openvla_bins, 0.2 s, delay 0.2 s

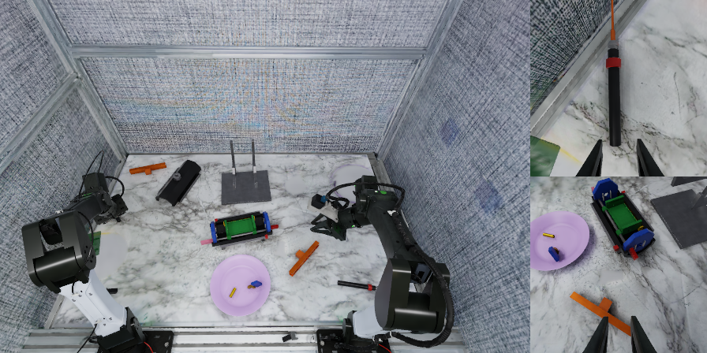R 153 150 818, -73 29 62, 24 -74 63, 22. L -551 130 978, -30 23 92, 80 -47 38, 30. Camera 887, 1 -65 -76

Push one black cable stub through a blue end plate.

128 129 128 128 128 127 59 128 128 128 128 128 128 80
